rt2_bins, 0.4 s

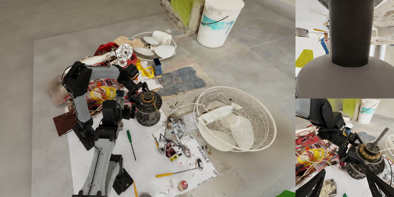R 231 26 236, 79 47 -39, 52 -85 3, 94. L 347 10 187, 13 -94 -31, 99 14 -3, 91. Camera -5 -392 893, 41 44 -80, 73 -68 0

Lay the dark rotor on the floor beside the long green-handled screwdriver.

0 156 104 139 140 114 109 1 128 128 128 128 128 128 38
